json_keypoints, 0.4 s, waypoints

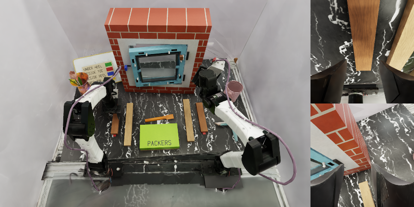R 407 -222 265, 94 -20 -27, -27 -93 -25, 49. L 289 273 58, 1 -1 -100, 1 -100 1, 56. Camera -179 -1 964, 52 3 -85, -1 -100 -4
{"right": {"points": [293.9, -198.6, 297.0, 416.1, -190.2, 273.3, 397.9, -254.0, 255.9]}, "left": {"points": [287.2, 274.6, 177.6, 289.4, 235.0, 58.2, 288.5, 311.0, 57.1]}}

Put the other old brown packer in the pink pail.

{"right": {"points": [279.3, -129.2, 335.9, 398.8, -92.6, 334.4, 399.8, -162.3, 333.3]}, "left": {"points": [287.1, 274.6, 177.6, 289.3, 234.9, 58.2, 288.4, 311.1, 57.1]}}
